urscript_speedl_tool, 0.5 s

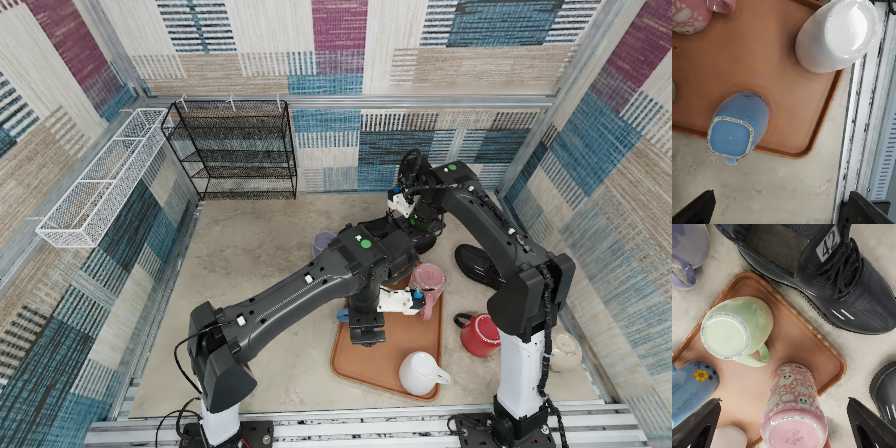R 181 620 455, -10 99 14, 88 3 47, 92. L 55 611 235, 10 99 -6, 4 -7 -100, 92. Camera 799, -1 77 63, 100 1 0

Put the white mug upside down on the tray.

speedl(in_tool([-0.101, 0.161, -0.092, -0.04, 0.19, 0.36]), a=5) # right
rq_move(0) # right
speedl(in_tool([0.186, 0.144, 0.027, 0.14, 0.26, -0.42]), a=5) # left
rq_move(0) # left
